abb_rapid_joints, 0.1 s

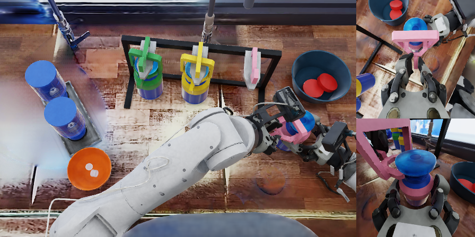R joints -62 -22 41 -83 -41 -33 -28, 479 -278 76, 65 75 -9, 76 -65 0, 83. L joints 35 -97 -39 -82 54 -5 -68, 440 -209 135, 30 -64 -71, -90 -43 1, 10. Camera 166 20 893, 38 0 -92, 0 -100 0
T_ROB_R: MoveAbsJ [-61.6,-21.7,41.4,-82.8,-41.1,-33.0,-28.3], vmax, fine, tool0;
T_ROB_R: g_MoveTo 82.6;
T_ROB_L: MoveAbsJ [35.1,-97.3,-39.0,-81.6,53.7,-5.4,-67.8], vmax, fine, tool0;
T_ROB_L: g_MoveTo 10.1;

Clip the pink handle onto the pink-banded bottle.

T_ROB_R: MoveAbsJ [-61.6,-21.7,41.4,-82.9,-41.1,-33.0,-28.3], vmax, fine, tool0;
T_ROB_R: g_MoveTo 74.2;
T_ROB_L: MoveAbsJ [33.1,-96.9,-37.2,-80.4,51.8,-4.3,-66.3], vmax, fine, tool0;
T_ROB_L: g_MoveTo 0.0;
